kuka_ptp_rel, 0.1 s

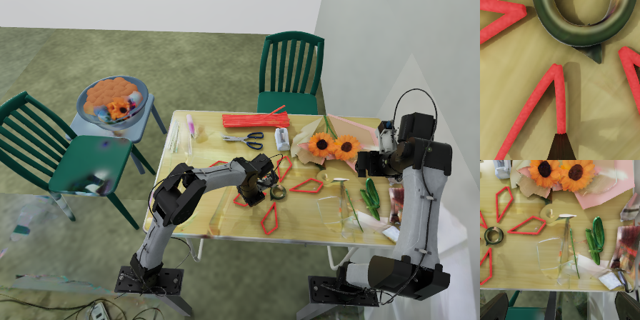R joints -12 77 97 -84 -6 -12, 273 -353 317, 46 1 -89, 1 -100 0, 92. L joints -46 125 90 -46 3 10, 304 -18 20, 8 -15 -98, -84 -55 2, 2. Camera -185 1 985, 57 3 -82, 5 -100 -1

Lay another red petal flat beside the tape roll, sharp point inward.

L: PTP_REL {A1 0.07, A2 0.02, A3 -0.07, A4 0.06, A5 0.01, A6 0.05}
L: GRIP(0.0)
